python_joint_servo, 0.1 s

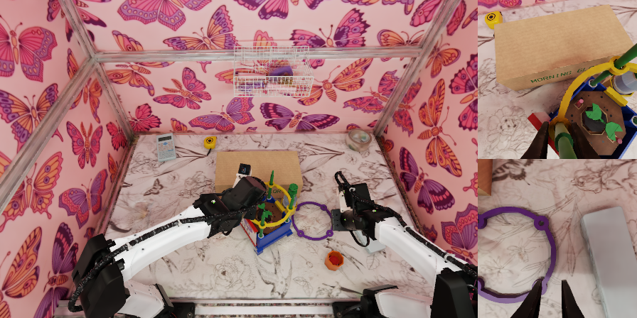R joints 9 70 37 -30 4 9, 274 -267 63, 45 1 -89, 0 -100 -1, 22. L joints -51 81 64 -34 -26 -28, 288 55 184, 68 -18 -71, -25 -97 1, 23. Camera -128 62 880, 64 1 -77, 0 -100 -1
right.servo_j([0.164, 1.218, 0.638, -0.522, 0.075, 0.154])
right.gripper.move(0.022)
left.servo_j([-0.899, 1.419, 1.116, -0.592, -0.447, -0.493])
left.gripper.move(0.023)

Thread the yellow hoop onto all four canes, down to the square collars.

right.servo_j([0.164, 1.235, 0.632, -0.489, 0.075, 0.154])
right.gripper.move(0.023)
left.servo_j([-0.897, 1.420, 1.114, -0.590, -0.444, -0.492])
left.gripper.move(0.036)
